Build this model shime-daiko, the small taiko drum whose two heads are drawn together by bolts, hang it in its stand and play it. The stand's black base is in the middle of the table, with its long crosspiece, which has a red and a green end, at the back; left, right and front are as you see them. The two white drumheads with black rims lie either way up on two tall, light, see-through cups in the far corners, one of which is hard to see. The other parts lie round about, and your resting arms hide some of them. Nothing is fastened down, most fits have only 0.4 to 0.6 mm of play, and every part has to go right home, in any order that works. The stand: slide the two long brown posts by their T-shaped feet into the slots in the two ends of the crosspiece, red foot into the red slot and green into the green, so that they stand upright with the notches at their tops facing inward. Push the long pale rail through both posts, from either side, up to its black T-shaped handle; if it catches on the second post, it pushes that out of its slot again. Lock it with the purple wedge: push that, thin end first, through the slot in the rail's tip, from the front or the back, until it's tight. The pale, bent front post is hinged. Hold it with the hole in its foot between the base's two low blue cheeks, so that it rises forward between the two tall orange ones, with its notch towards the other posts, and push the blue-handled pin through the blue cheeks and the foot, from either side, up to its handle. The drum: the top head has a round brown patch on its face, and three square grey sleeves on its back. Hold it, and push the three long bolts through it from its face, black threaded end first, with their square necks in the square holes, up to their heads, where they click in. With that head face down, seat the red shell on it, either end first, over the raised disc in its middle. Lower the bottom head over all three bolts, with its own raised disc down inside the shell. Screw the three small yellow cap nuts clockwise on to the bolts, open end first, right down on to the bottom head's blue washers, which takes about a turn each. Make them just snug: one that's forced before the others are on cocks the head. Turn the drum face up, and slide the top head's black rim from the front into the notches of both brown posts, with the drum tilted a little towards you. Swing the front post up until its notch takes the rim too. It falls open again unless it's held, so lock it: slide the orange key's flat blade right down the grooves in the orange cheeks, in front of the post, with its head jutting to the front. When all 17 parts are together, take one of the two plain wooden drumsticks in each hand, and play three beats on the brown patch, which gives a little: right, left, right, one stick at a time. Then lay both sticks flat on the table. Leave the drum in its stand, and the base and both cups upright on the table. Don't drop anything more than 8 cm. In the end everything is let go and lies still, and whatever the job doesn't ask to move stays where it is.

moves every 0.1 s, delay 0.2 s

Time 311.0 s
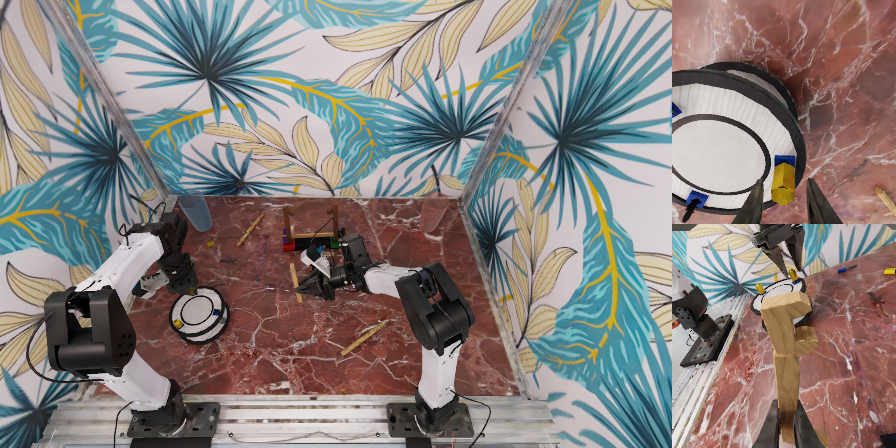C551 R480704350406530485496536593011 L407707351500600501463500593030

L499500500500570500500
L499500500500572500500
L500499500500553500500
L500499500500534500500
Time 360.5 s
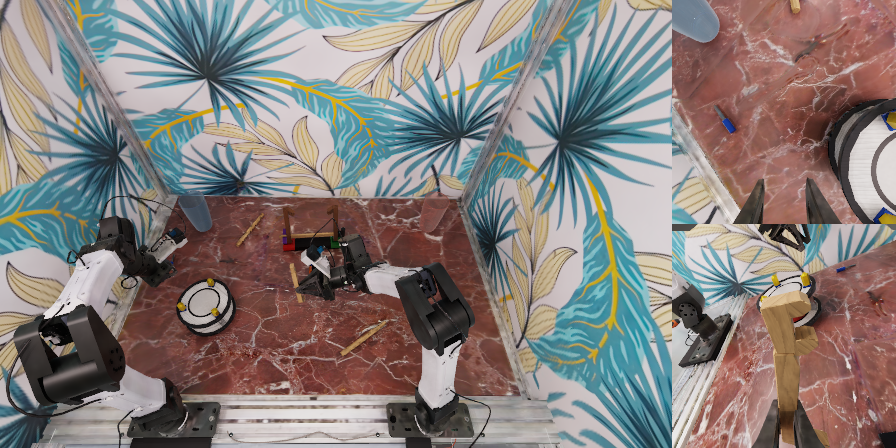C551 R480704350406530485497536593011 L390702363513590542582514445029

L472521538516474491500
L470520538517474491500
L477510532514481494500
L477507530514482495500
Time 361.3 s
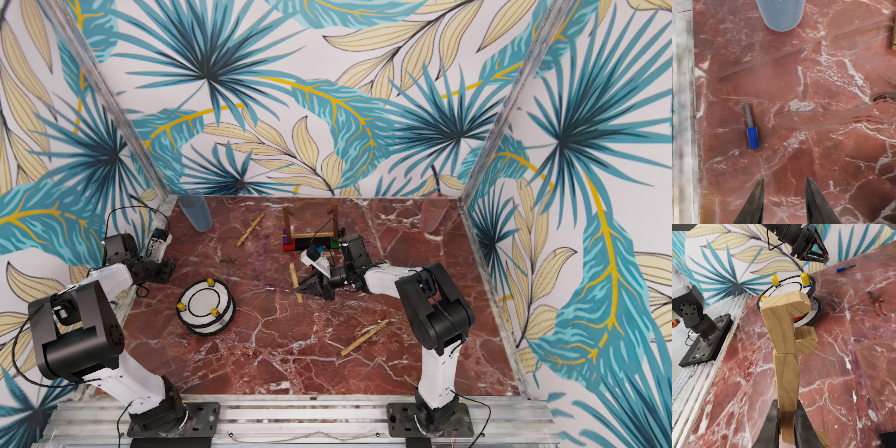C551 R480704350406530485497536593011 L380717374505580560599506485029

L482501519509489499500
L482503517508489499500
L482505514507490499500
L483504513507490500500
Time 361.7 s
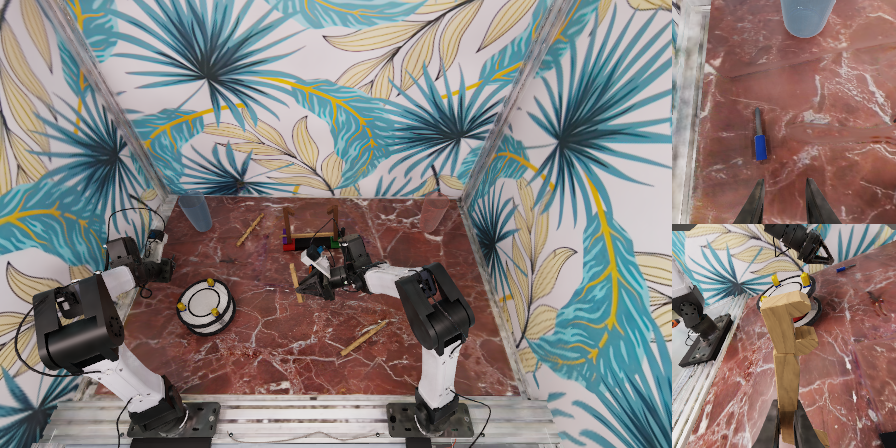C551 R480704350406530485497536593011 L378720377502577564600502495029

L482503513507490501500
L482503513507491501500
L483503513506492501500
L485501511505493501500
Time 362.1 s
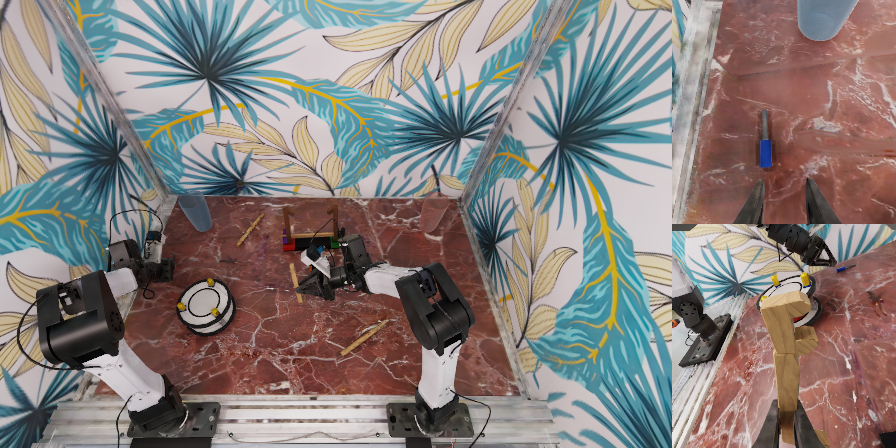C551 R480704350406530485497536593011 L376723379500575566600499501029

L486499509505495502500
L487497508504496502500
L488497508504496502500
L489498507504496502500
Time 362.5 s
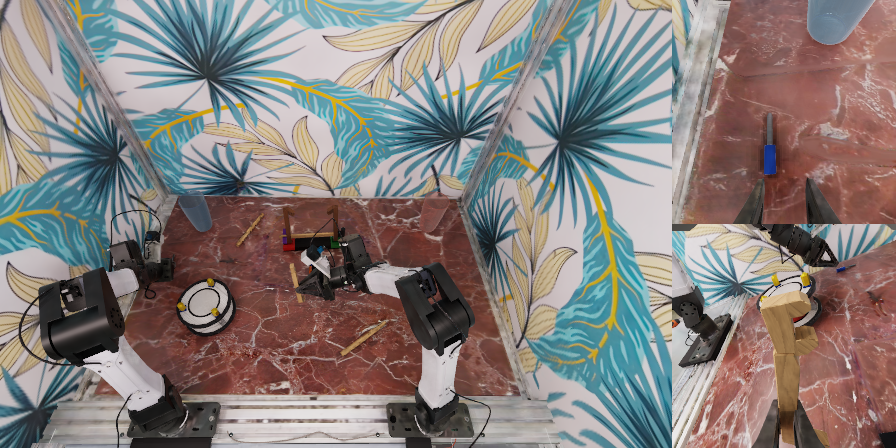C551 R480704350406530485497536593011 L375724380498574567600498505029

L489498507504497502500
L490498506503497502500
L493498504502498502500
L496497504
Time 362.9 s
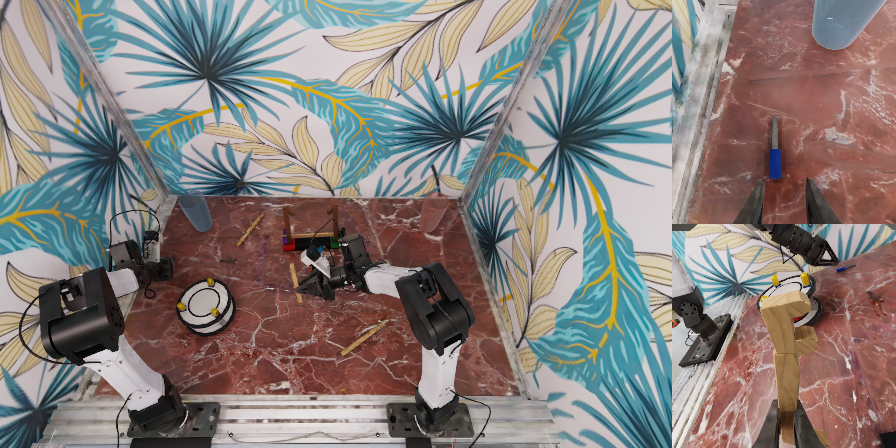C551 R480704350406530485497536593011 L373724381497573568600498507029

L498497503
L499498502
L500499502
hold
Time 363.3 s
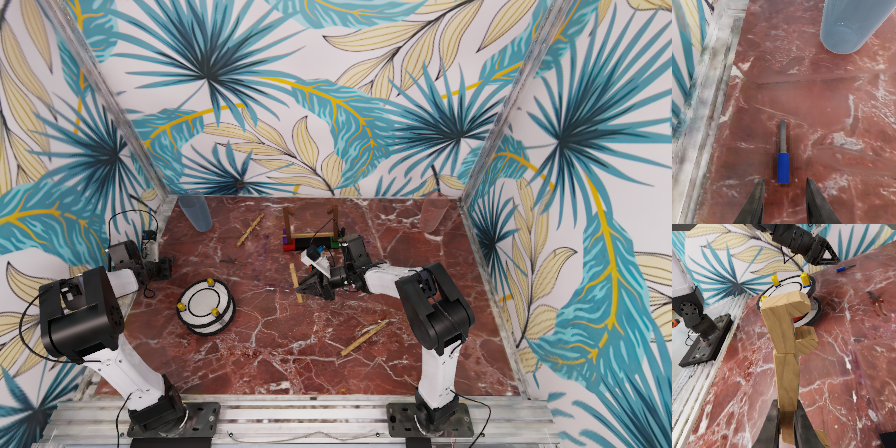C551 R480704350406530485497536593011 L372723381495572569600500508029

hold
L500498501
L500498501
L500498502
L500498502
L500498501
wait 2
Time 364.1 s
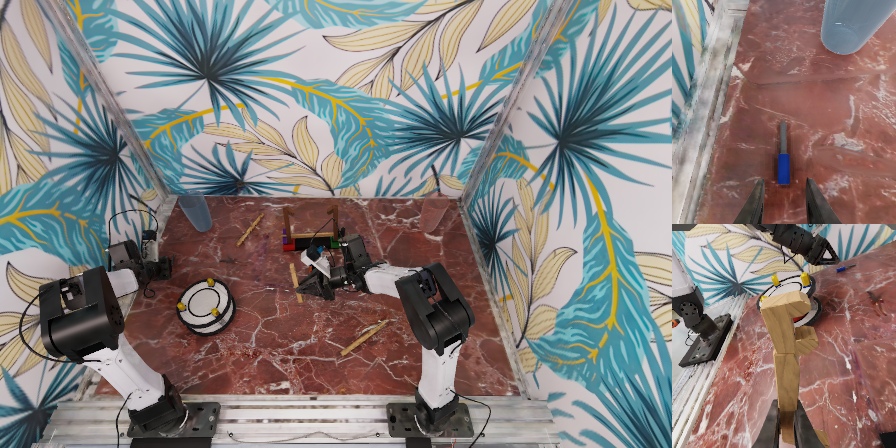C551 R480704350406530485497536593011 L372723382494572569600500508029

hold
L501506503
L501511505
L501515507
L500513506
L500509507
L500505508
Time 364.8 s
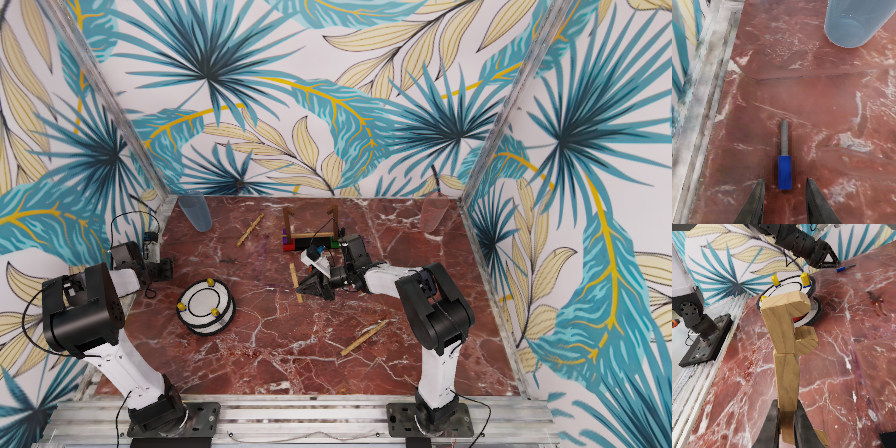C551 R480704350406530485497536593011 L372727382495573568600499508029

L500505508
L501506508
L501507507
L501505506
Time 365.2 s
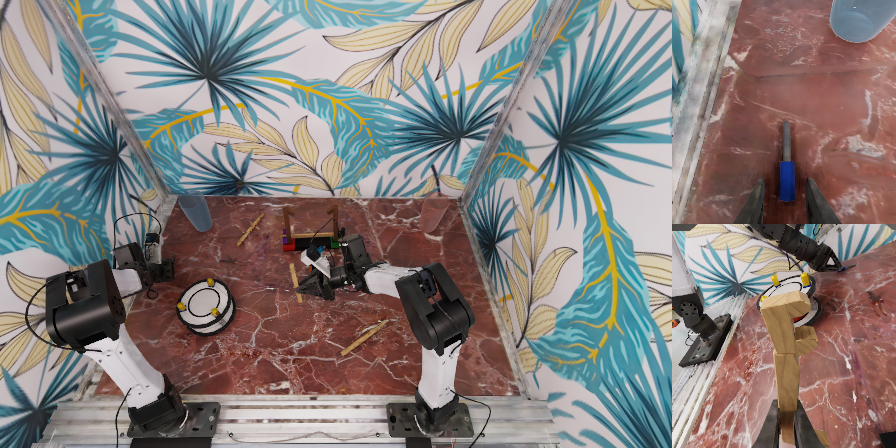C551 R480704350406530485497536593011 L371730383495573569600499509029

L502503505
L502500504
L502499504
L502500503
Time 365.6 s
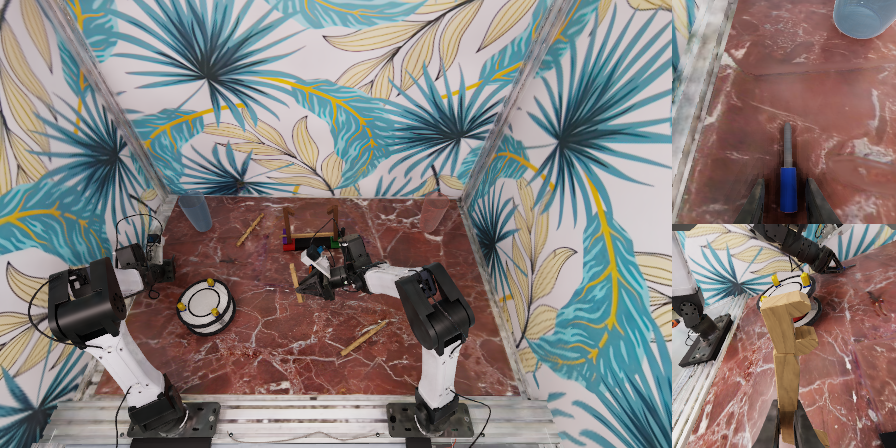C551 R480704350406530485497536593011 L371732384494572569600499509029

L502500503
L502501502
hold
hold
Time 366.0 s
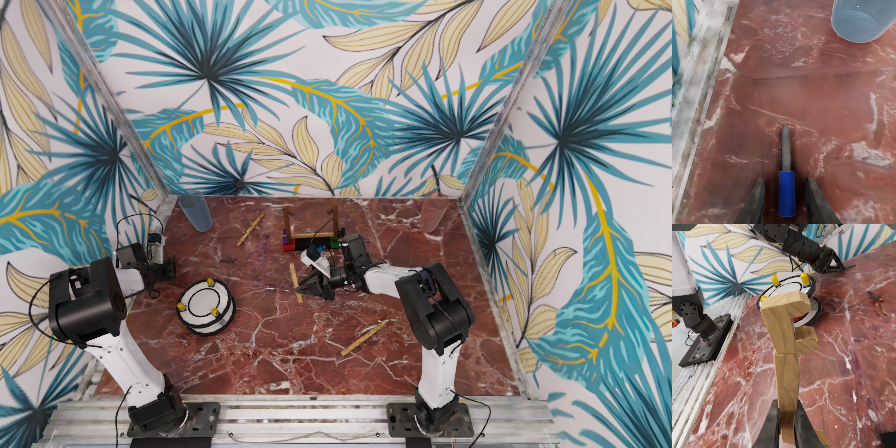C551 R480704350406530485497536593011 L371731385494572569600500508029

hold
L500500500500500500471
L500500500499500500471
L500500499499500500488
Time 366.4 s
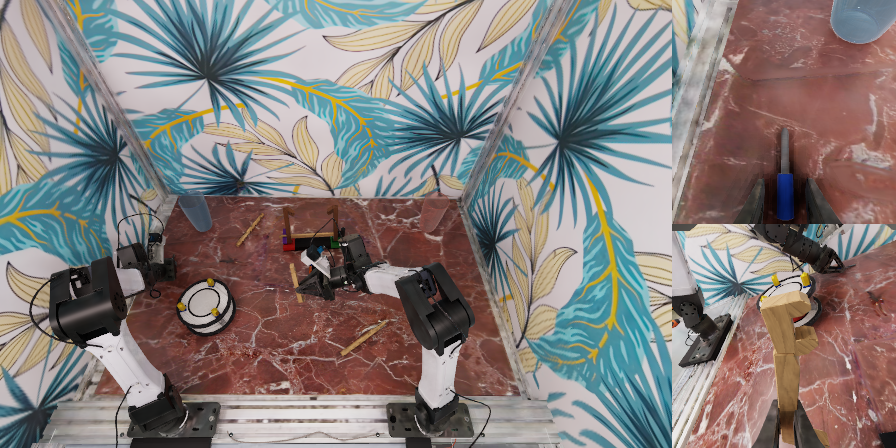C551 R480704350406530485497536593011 L371731385494572569600500508020

L500500499499500500490
L501501499499500499490
L501501498499500499490
L501501498
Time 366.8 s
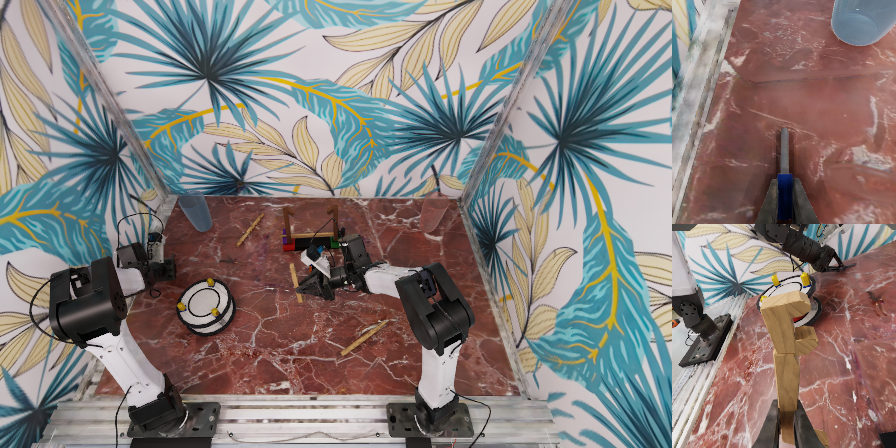C551 R480704350406530485497536593011 L371731385494572570600500509010

L501501498
L501501499
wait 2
R501494505 L500485499
R503488510 L500470499
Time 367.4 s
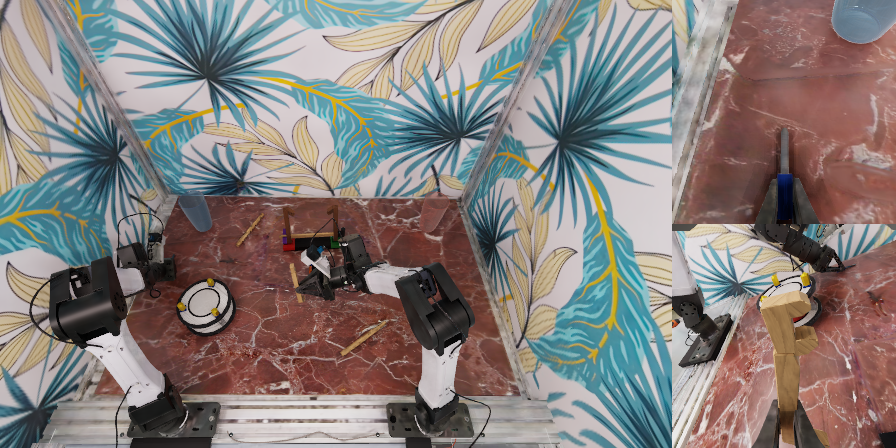C551 R480704350406530485497536593011 L371731385494572569600500509010

R503484512 L500461499
R504481514 L511454500503506502490
R504482511 L522455500505512503490
R504483509 L531463498504515503490
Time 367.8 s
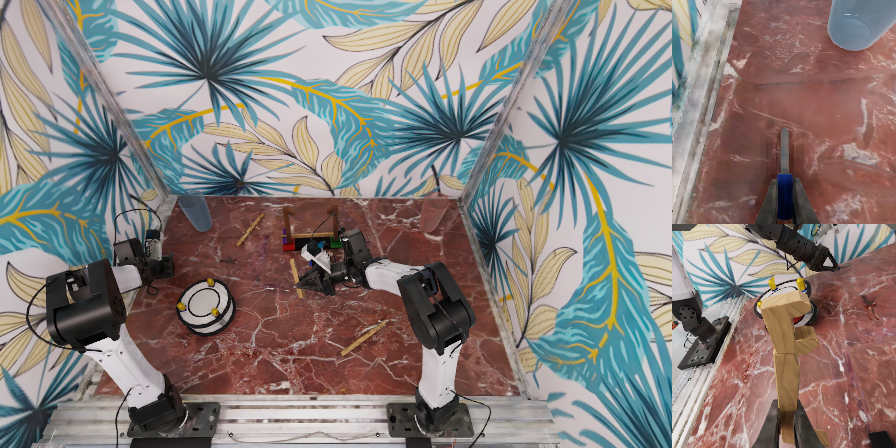C551 R480701353406531486498535594011 L371726385495573568600499509010

R504482510 L537465497504519503490
R505483511 L539465496504520503490
R505485510 L536466496504519503490
R505489511498498501490 L537464497505520503490
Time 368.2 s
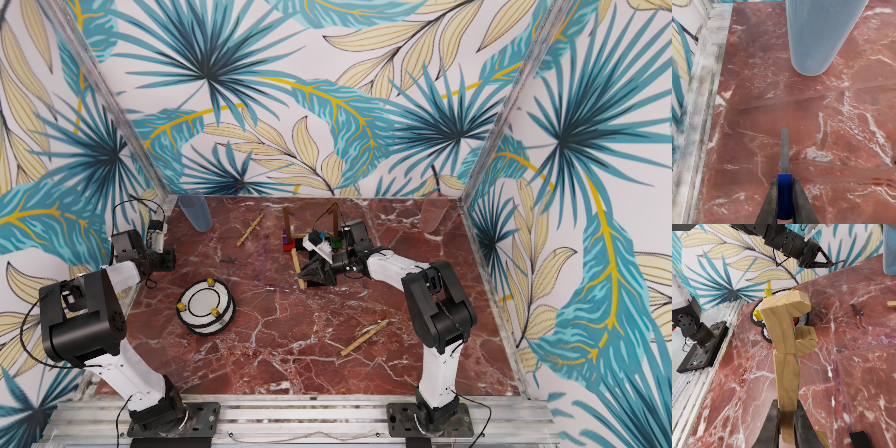C551 R481696358406531488499534594011 L379715386501570571600502497010

R506494512497498500490 L538463497505520503490
R505496512496498500490 L536462498505520503490
R505498514497498501490 L537459498506520504490
R506500515497498501490 L537459498506521504490
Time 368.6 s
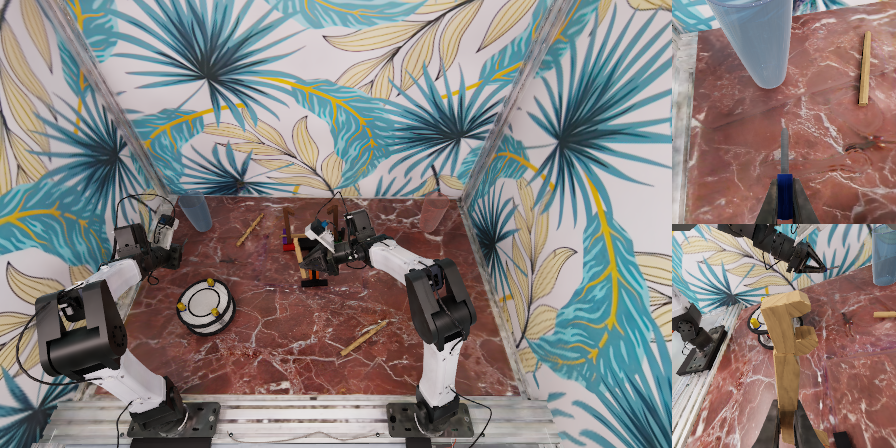C551 R483691363406531488499533594011 L389707385512569571598504480010

R505502514497497501490 L537462496506520503490
R506504515497497501490 L538463496506520503490
R505505514497497501490 L540464495506520503490
R505506513497497501490 L539464495506520503490
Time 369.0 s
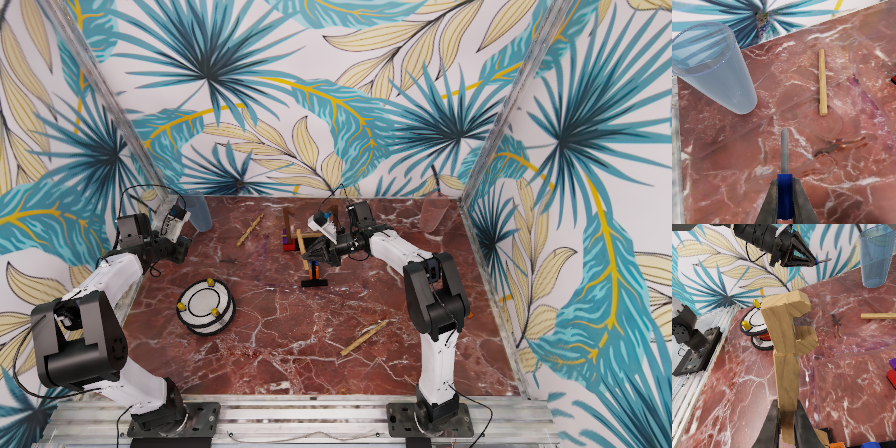C551 R484691370406531488499533594011 L399697385522567571592509463010

R505508513497498501490 L541467494506520503490
R505509514497498501490 L543470494506521503490
R505508512497498502490 L543474493506520502490
R505508513497498502490 L544485493506520502490
